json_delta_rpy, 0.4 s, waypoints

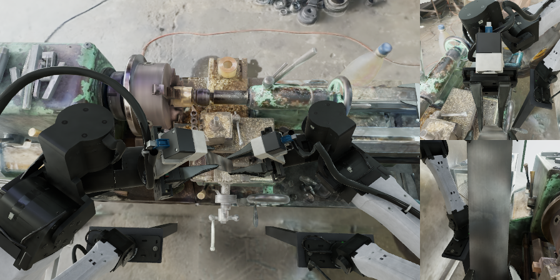R 196 17 1227, -22 97 -14, 98 22 -2, 24. L 187 63 1326, 20 -91 -36, -98 -21 0, 24. Camera 102 52 1722, 28 2 -96, 2 -100 -2

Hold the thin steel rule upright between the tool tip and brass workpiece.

{"right": {"position": {"x": 2.0, "y": 0.0, "z": 0.0}, "rotation": {"roll": -0.4, "pitch": 0.1, "yaw": -0.4}, "grip": 0.49}, "left": {"position": {"x": -2.0, "y": 0.0, "z": 0.0}, "rotation": {"roll": 0.7, "pitch": 0.8, "yaw": -0.4}, "grip": 0.00}}
